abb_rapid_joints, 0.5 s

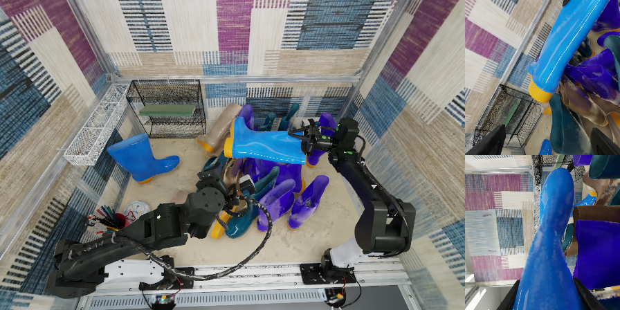R joints -4 89 73 11 -79 82, 390 -167 349, 26 97 -3, 1 -3 -100, 49. L joints -75 59 73 -35 -51 38, 204 72 388, 90 -36 -24, -40 -46 -79, 81. Camera -116 62 876, 63 -2 -77, -3 -100 0
T_ROB_R: MoveAbsJ [-4.4,89.3,73.0,10.6,-79.2,82.2], vmax, fine, tool0;
T_ROB_R: g_MoveTo 48.6;
T_ROB_L: MoveAbsJ [-75.1,59.5,73.1,-34.8,-51.1,38.3], vmax, fine, tool0;
T_ROB_L: g_MoveTo 81.1;

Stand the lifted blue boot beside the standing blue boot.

T_ROB_R: MoveAbsJ [-8.6,75.0,83.1,-13.8,-74.0,73.8], vmax, fine, tool0;
T_ROB_R: g_MoveTo 8.2;
T_ROB_L: MoveAbsJ [-86.3,69.8,77.0,-19.0,-62.1,57.1], vmax, fine, tool0;
T_ROB_L: g_MoveTo 80.5;
